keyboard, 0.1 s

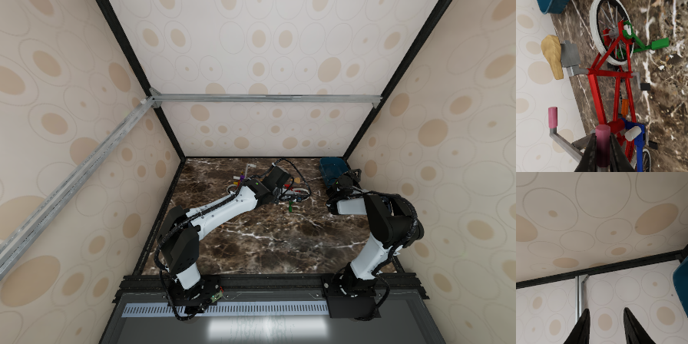R 483 576 488, 79 -8 61, -9 97 25, 33. L 98 590 403, 34 72 61, -24 69 -68, 12. Camera 793, 1 76 65, 100 -1 0

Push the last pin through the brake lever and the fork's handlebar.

L> x1
